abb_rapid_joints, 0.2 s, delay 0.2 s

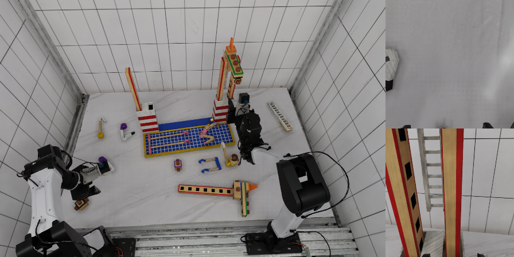R joints 15 99 51 48 9 1, 502 -196 222, 99 11 -2, 11 -99 0, 37. L joints 28 71 57 -74 20 92, 197 344 128, 18 -29 -94, -90 -43 -4, 53. Camera -99 -2 933, 55 -2 -83, -4 -100 0
T_ROB_R: MoveAbsJ [15.0,99.3,50.9,47.8,8.7,0.7], vmax, fine, tool0;
T_ROB_R: g_MoveTo 37.3;
T_ROB_L: MoveAbsJ [28.4,70.7,56.8,-74.3,20.1,92.0], vmax, fine, tool0;
T_ROB_L: g_MoveTo 52.5;

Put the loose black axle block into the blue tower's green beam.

T_ROB_R: g_MoveTo 38.1;
T_ROB_L: MoveAbsJ [44.8,73.2,60.0,-79.7,16.0,97.5], vmax, fine, tool0;
T_ROB_L: g_MoveTo 58.0;
